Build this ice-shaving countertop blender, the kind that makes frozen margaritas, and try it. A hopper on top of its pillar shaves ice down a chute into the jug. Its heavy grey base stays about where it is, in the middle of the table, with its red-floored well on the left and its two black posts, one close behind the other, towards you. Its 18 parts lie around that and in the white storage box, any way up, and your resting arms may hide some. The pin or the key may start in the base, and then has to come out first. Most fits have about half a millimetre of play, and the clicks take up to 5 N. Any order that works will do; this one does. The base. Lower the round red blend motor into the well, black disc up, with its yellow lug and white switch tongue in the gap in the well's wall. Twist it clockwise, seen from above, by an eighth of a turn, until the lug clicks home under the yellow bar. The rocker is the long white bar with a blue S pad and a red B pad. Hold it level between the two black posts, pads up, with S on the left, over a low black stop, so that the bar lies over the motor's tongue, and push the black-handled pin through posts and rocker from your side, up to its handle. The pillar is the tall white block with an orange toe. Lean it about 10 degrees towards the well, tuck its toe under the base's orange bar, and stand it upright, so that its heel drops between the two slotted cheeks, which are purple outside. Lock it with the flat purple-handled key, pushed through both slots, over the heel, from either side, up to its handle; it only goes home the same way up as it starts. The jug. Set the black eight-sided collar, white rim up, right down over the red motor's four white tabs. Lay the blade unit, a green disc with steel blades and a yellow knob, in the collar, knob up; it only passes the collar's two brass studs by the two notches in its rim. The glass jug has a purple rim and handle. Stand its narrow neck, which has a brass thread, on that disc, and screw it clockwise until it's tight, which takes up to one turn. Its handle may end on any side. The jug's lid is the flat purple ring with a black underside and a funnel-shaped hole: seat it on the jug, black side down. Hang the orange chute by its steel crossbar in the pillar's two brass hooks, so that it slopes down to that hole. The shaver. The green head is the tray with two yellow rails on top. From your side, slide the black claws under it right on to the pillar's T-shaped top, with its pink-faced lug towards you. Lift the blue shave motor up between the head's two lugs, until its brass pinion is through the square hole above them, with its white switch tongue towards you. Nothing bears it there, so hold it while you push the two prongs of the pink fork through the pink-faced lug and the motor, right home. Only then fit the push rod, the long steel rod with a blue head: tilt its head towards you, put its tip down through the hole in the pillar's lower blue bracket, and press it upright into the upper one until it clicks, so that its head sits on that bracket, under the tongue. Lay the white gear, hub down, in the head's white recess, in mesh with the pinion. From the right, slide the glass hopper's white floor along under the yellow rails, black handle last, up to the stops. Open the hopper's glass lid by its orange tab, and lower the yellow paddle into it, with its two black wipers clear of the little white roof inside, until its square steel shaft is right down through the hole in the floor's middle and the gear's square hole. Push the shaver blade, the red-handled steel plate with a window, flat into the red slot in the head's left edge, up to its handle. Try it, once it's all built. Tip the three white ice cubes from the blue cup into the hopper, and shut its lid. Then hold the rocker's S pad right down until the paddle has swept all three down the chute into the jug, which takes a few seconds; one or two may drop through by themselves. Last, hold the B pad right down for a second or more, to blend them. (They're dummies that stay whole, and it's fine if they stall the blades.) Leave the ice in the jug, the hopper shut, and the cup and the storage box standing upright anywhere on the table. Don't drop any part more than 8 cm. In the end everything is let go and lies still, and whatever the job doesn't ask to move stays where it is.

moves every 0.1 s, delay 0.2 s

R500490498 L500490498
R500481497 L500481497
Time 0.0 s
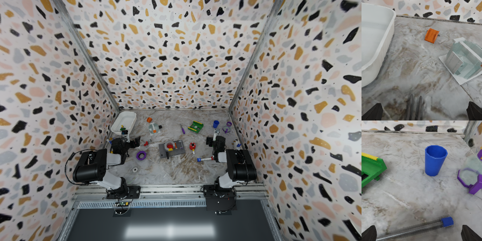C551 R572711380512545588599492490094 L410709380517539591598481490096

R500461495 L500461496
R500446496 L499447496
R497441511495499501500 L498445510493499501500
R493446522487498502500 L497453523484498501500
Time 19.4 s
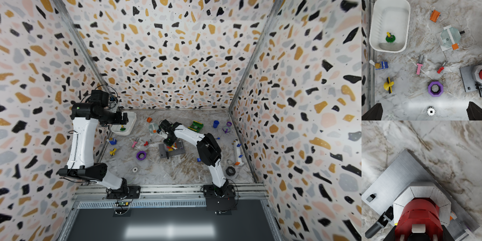C551 R482707364478597513553500585046 L411641366500588548600499502096

hold
R501499502500500498490
R502499502499501497490
R502499502
R502499502
R501499502
R501498501
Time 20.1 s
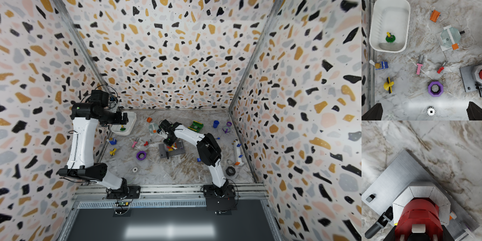C551 R482707364479597514553500585046 L411641366500588548600499502096

R500498501
R500496500
R499496500
R499497500
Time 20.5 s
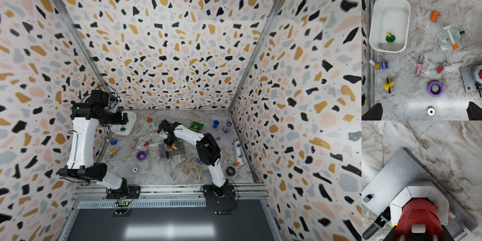C551 R482708365481597514554499584046 L411641366500588548600499502096

R499497500
R499497500
R499497500
R499497500
R499497501
R499498501
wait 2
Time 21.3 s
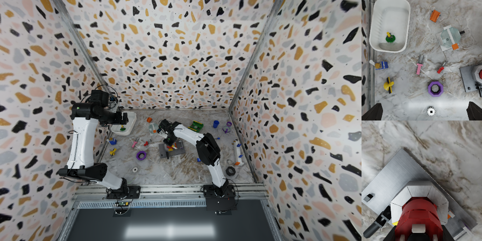C551 R482707365481597513554499584046 L411641366500588548600499502096

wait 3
R500502500
R500506500
R500506500
R500509500
R501512500500499499490
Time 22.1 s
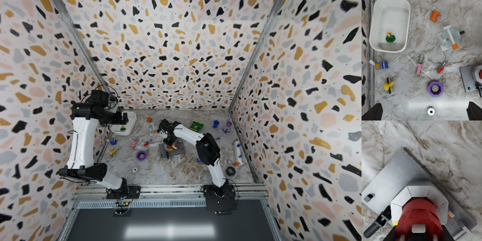C551 R482707365481597513554499584046 L411641366500588548600499502096

R501515499
R502518498
R502520498
R502522499499499498490
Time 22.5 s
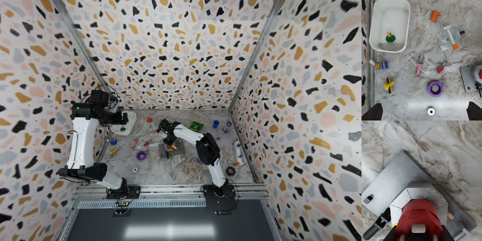C551 R482707365481597514554499584046 L411641366500588548600499502096

R501518500
R501515500
R502513500
R501513500
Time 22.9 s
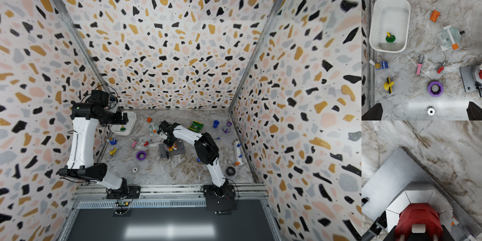C551 R482712365482598512554500584046 L411641366500588548600499502096

R502514499500499498490
R504515498499499497490
R505516497499499497490
R506518496498499496490
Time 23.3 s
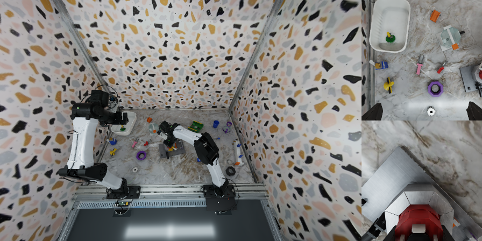C551 R482713365482598512554500584046 L411641366500588548600499502096

R507520495497499496490
R508522495497499495490
R509523494496499494490
R510525492496499494490
R500500500500500500490
hold
hold
hold
R501503499
R502506498
R503509498
R504512497500499499490
R504512497
R505515496499499498490
R500500500500500500490
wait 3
R501503499
R502506498
R503508497499499500490
R505511497
R505513496
R506515494
R507518493498499498490
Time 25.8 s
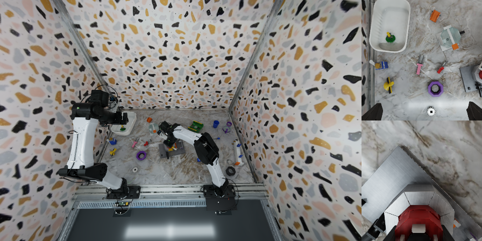C551 R482713365482598512554500584046 L411641366500588548600499502096

R508519493497499497490
R509520492496499496490
R510521491496499496490
R510523490495499495490
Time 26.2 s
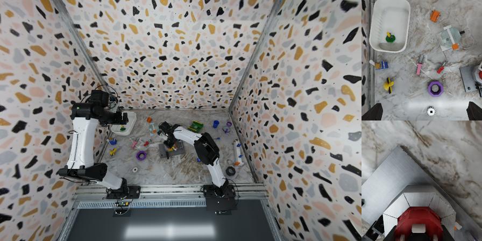C551 R482714365481597513554499584046 L411641366500588548600499502096

R511525490495499495490
R513526489494499494490
R514528488494499494490
R515529487493499493490
R516531486493499492490
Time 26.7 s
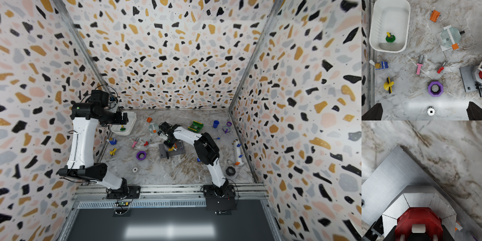C551 R482714365481597513554499584046 L411641366500588548600499502096

R517531485492499492490
R518532484492499491490
R519533483491499490490
R520535482491499490490
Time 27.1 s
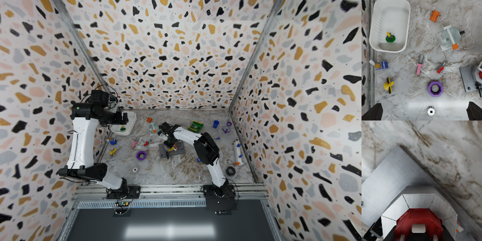C551 R482715365480597513554500584046 L411641366500588548600499502096

R521536481490499489490
R522538481490499489490
R500500500500500500490
hold
R501502499
R502502498
R502504498499506500490
R501505498500513500490
R501506498500519501490
R503506499500524501490
R503506499500527501490
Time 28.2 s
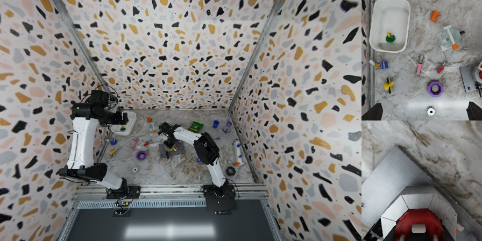C551 R482715365481597513557500582046 L411641366500588548600499502096

R503506499500527501490
R502506499500526501490
R500500500500500500490
R500500500500500500490
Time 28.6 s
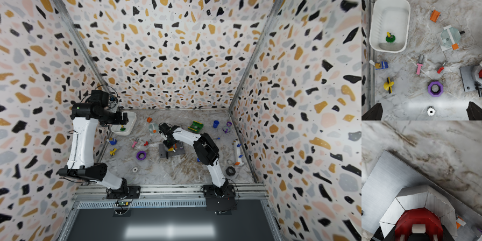C551 R482715364483597517572500570046 L411641366500588548600499502096

hold
hold
hold
R500502500500506501490
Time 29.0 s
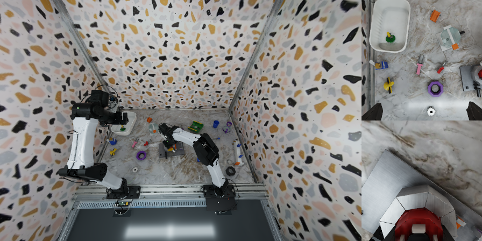C551 R482715364484597517573500568046 L411641366500588548600499502096

R500503499499513501490
R500503500499519502490
R501503500499524502490
R501503500499528502490
R502503500499529501490
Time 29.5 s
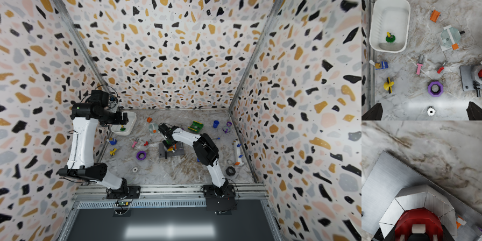C551 R481715364485597518578500562046 L411641366500588548600499502096

R502503500499527501490
R502503500499527501490
R502503500500526501490
R502503500500526500490
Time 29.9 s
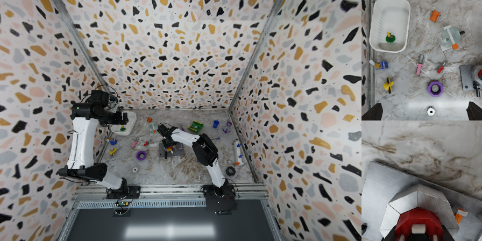C551 R481715364489597521591501542046 L411641366500588548600499502096

R502503500500526500490
R502503500499526500490
R502503500500519500490
R502503500500513500490
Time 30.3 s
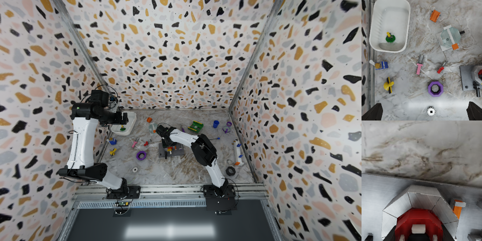C551 R481715364494597523598501520046 L411641366500588548600499502096

R501503500500507500490
R501503500500505500490
R501503500500504500490
R501503500500503500490
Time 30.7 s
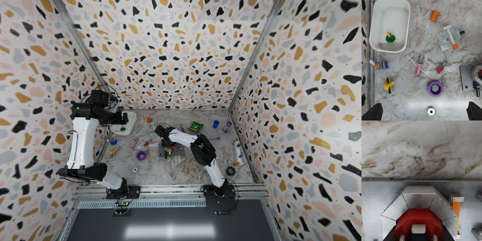C551 R481715364496597524600502510046 L411641366500588548600499502096

R501503500500503500490
R501503500500503500490
R501503500500503500490
R501503500500503500490
R501503500500503500490
R501503500500503500490
R501503500500503500490
R501503500
R500500500500500500490
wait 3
R500500500500500500526
R500500500500500500526
R500500500500500500523
hold
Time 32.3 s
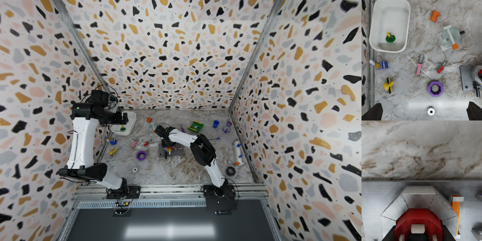C551 R481715364496597524600502508059 L411641366500588548600499502096

R500500500500497499500
R500500500500496499500
R500499500500496499500
R500499500500496499500
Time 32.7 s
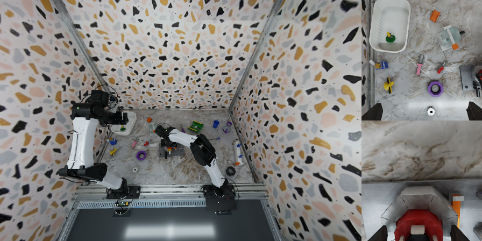C551 R481715364496597524600502506071 L411641366500588548600499502096

R500499500500496499500
R500499500500496499500
R501491498500496499500
R501483495500496499500
R502473493500497499500 L508505504500499500489
R503465490 L516511507501499500489
R505460489500497499495 L527518510502498499483
R508456489500497500495 L530520512504495499488
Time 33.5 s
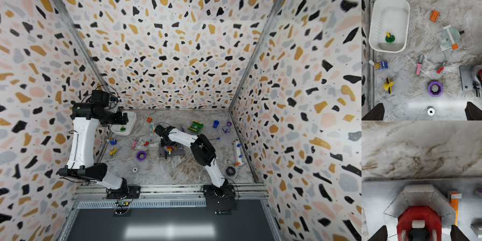C551 R481713364497597523600502506071 L413642366500588548600499501089

R509455490501496500500 L529514512507494498493
R521465496499492499495 L528511511509492498488
R533476503497488498495 L528511509509491497488
R542486508495485496500 L530513508509491497494
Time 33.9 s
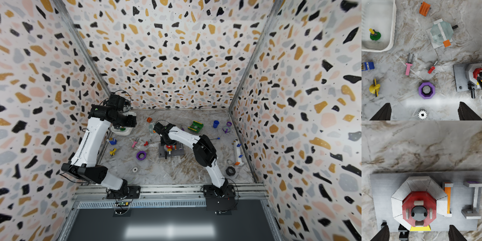C551 R482705362497597523600501508065 L424652368501589545600499500073

R549493509494483496495 L530515505509491496489
R549497505493481496495 L529515503510492496489
R546497501493478498500 L529515502510492496493
R531493498495482500500 L519505503510492496500
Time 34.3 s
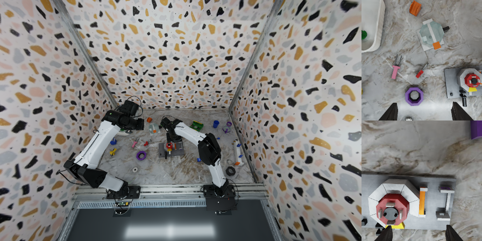C551 R494703367499598518599498517058 L435660368501588547600498503059

R531493497496481501494 L519505502510492495488
R534494496496480502494 L520509499510492495489
R541496495494478502500 L526515493509493495494
R531493498497483502500 L518508497508494496500
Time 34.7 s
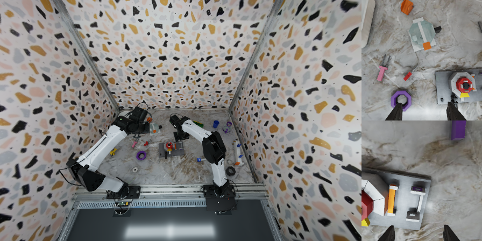C551 R506705369499599511595497530053 L444667367501586551600495506048

R530493496497482503495 L517508496509493494488
R531495491496480504495 L518510494510493494488
R537497489495478505500 L524517487510494493494
R542497490496478507495 L525518485510494492500
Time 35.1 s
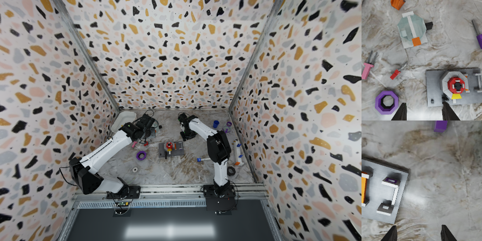C551 R518706370498600506590499543048 L452674364502584555599492508038

R540497488497477508495 L522517485510492491500
R536496485498476509500 L521516485511492490500
R520494488499480508500 L513506493510492492500
R519495486500480508500 L511507491509493491500
